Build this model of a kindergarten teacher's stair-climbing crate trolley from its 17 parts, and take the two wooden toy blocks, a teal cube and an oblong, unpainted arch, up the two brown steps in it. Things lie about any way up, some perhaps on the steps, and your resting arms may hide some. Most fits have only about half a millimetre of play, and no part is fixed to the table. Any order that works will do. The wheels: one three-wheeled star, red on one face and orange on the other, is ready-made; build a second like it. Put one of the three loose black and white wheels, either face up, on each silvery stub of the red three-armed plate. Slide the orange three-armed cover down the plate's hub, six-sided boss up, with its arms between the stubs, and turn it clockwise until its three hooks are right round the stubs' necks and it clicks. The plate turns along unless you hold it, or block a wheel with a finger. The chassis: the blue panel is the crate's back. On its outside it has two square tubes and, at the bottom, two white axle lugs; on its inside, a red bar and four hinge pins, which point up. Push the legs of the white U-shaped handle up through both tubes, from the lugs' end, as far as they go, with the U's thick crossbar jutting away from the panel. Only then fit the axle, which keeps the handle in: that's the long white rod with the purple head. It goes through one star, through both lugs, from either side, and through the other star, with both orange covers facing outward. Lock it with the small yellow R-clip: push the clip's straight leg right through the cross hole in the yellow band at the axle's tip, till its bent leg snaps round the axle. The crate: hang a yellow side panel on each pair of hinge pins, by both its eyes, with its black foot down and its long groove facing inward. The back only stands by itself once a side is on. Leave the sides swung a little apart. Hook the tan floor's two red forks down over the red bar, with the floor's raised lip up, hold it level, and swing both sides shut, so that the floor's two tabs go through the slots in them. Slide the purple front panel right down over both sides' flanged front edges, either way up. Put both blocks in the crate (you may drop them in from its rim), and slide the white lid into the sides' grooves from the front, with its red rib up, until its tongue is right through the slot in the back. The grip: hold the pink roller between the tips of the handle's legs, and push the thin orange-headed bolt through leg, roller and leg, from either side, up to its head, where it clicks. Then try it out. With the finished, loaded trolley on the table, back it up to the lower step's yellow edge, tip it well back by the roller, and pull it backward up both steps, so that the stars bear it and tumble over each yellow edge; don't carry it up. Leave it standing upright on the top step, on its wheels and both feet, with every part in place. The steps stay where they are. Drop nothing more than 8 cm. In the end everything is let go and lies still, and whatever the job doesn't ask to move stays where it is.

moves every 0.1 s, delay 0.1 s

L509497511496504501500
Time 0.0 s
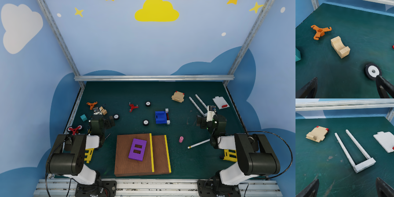C551 R584706382500544590600502500092 L425710380485551584597491523093

L517494522493508502500
L526489533490513503500
L532489534488516504500
L528498521487514504500
L530502515484515505500
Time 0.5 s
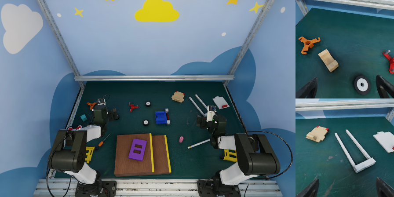C551 R584706382500544590600502500092 L432703393493556582599495512093

L533503513482517505500
L530501512484516504500
L534497510484517504500
L537499506482519505500
L532502503484516504500
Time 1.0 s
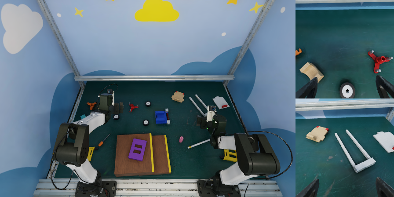C551 R584706382500544590600502500092 L443700400503569573600501495093

L535502501484518504500
L536505497482519504500
L542508500481521504483
L543511499482521504483
L534514494484517503491
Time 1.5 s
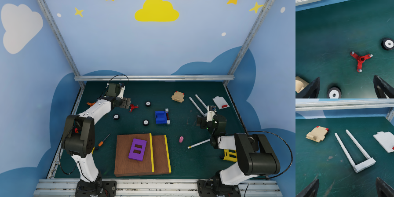C551 R584706382500544590600502500092 L458697405515579559596502473077

L523521493487512502460
L514522495491508501460
L510521499494506501476
L510516502496505500500
L511511504498505500500
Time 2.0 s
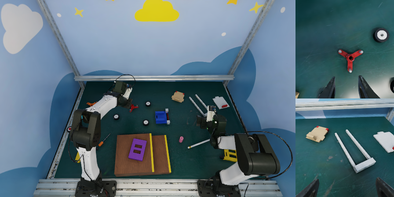C551 R584706382500544590600502500092 L462705404517586549594501465034

L511507505499504499500
L511506505499504499500
L511507506499504499500
L510507506499504499500
L509506505499504499500
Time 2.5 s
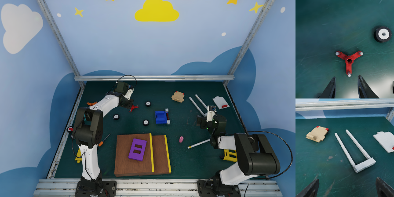C551 R584706382500544590600502500092 L464708406518586547593501463034

L508503503500503499500
L508501503
L508499502
L507499502
L507500502
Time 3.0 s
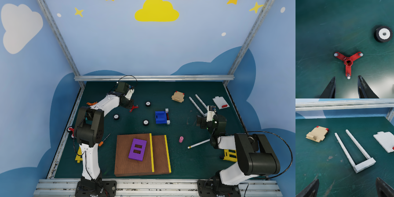C551 R584706382500544590600502500092 L464709406518587546593501463034

L506500502
L506499503
L505500503
L503499502
hold
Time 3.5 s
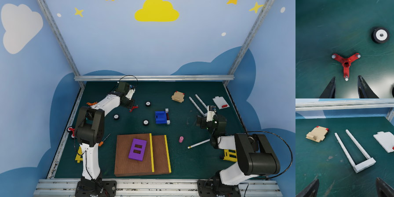C551 R584706382500544590600502500092 L466709406519586546592500461034

hold
hold
L499506504
L499511507
L500516509
L500516510
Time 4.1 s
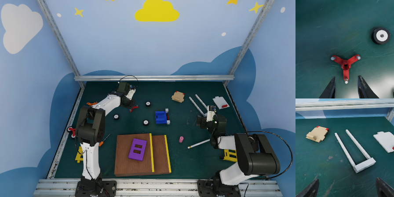C551 R584706382500544590600502500092 L467712407520587546592500460034

L499511509
L501506509
L501503508
L502504507
L501504505
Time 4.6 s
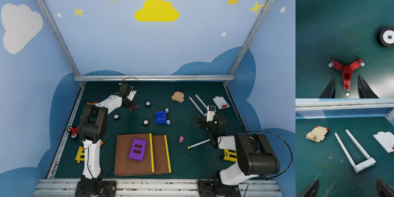C551 R584706382500544590600502500092 L467716410520587546592500460034

L501505504
L501506504
L502505505
L501503503
L501501502
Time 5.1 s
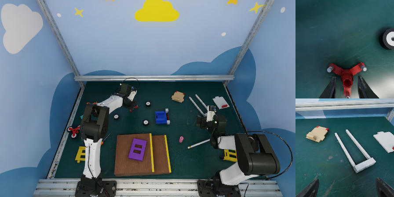C551 R584706382500544590600502500092 L468718411520587546592500460034

hold
hold
hold
L499499501500499500487
L499499501500499500487
L499500501500499500493
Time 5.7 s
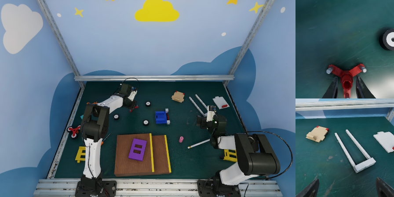C551 R584706382500544590600502500092 L468718411520586546592500460021

hold
hold
hold
L499501500499499500480
L499501500500499500480
L499501499500499500486
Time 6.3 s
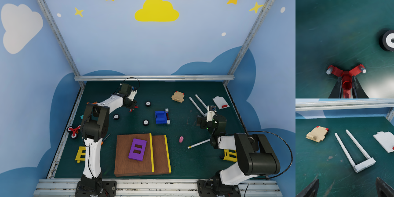C551 R584706382500544590600502500092 L468718412520586547592500460015

L499501499499499500486
L499501499500499500486
L499494498500500501490
L500488497500501501490
L500481497
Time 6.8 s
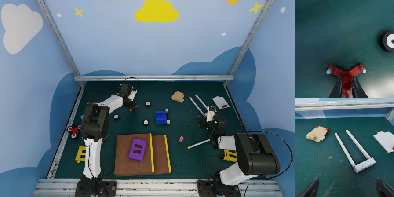C551 R584706382500544590600502500092 L468718412520586547592500461015

L500474497
L500474498
L500477498
L500480497
L500481497
